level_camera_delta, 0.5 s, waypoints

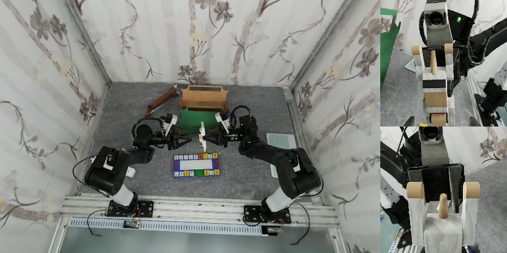R 67 773 402, -100 4 -2, 0 48 88, 25. L -6 765 395, 100 -5 5, 3 -41 -91, 46. Camera 974, 0 86 50, 100 0 0

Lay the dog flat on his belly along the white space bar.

R499489502507499502475 L501503498499500500501
